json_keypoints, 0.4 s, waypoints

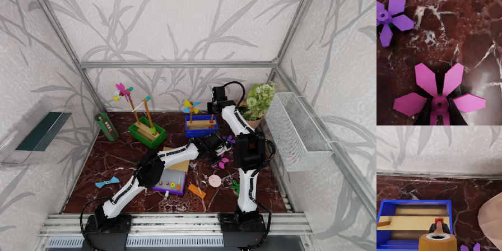R 568 -216 206, 71 3 -71, 4 -100 0, 9. L 324 -234 39, 22 -51 -83, -92 -39 0, 20. Camera -134 -61 878, 65 0 -76, -1 -100 0
{"right": {"points": [482.8, -219.5, 291.1, 566.9, -201.7, 206.1, 568.1, -230.3, 206.1]}, "left": {"points": [298.0, -172.4, 138.8, 306.2, -241.7, 39.2, 342.6, -226.1, 39.3]}}

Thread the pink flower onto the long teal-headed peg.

{"right": {"points": [480.3, -219.8, 286.8, 565.9, -207.0, 203.0, 566.6, -227.0, 203.0]}, "left": {"points": [297.9, -172.5, 152.8, 316.8, -240.6, 55.3, 335.2, -232.7, 55.4]}}
